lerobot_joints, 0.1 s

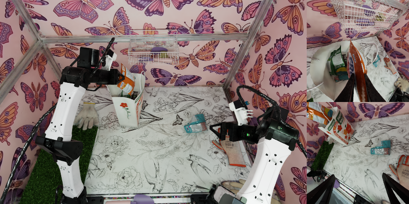R joints -34 66 83 -90 -49 -35, 223 -303 315, 59 52 -62, 30 -85 -42, 94. L joints -16 116 143 -68 23 -9, 462 112 370, 56 -56 -61, -42 -83 38, 19. Camera -112 -30 898, 63 -1 -78, -2 -100 0
{"right_j1.pos": -33.7, "right_j2.pos": 65.9, "right_j3.pos": 83.2, "right_j4.pos": -89.6, "right_j5.pos": -49.0, "right_j6.pos": -34.5, "right_grip.pos": 100, "left_j1.pos": -15.9, "left_j2.pos": 115.9, "left_j3.pos": 142.8, "left_j4.pos": -68.1, "left_j5.pos": 22.9, "left_j6.pos": -8.9, "left_grip.pos": 21}

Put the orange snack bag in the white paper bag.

{"right_j1.pos": -33.7, "right_j2.pos": 65.9, "right_j3.pos": 83.2, "right_j4.pos": -89.6, "right_j5.pos": -49.0, "right_j6.pos": -34.5, "right_grip.pos": 100, "left_j1.pos": -17.7, "left_j2.pos": 119.8, "left_j3.pos": 144.2, "left_j4.pos": -68.7, "left_j5.pos": 18.5, "left_j6.pos": -9.7, "left_grip.pos": 15}
